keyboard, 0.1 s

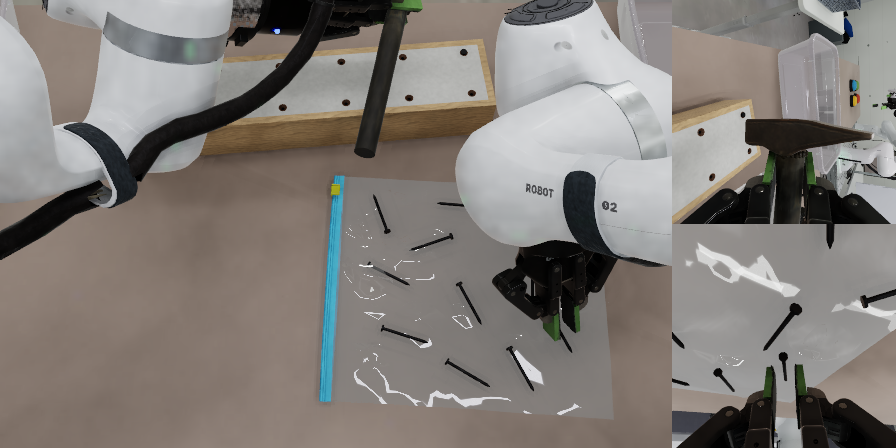R 231 831 307, 19 88 -43, 91 0 41, 17. L 68 683 587, 87 42 25, 45 -88 -12, 23. Camera 854, 0 89 45, 100 0 0

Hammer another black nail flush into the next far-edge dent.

R> f2 x1 L> x23
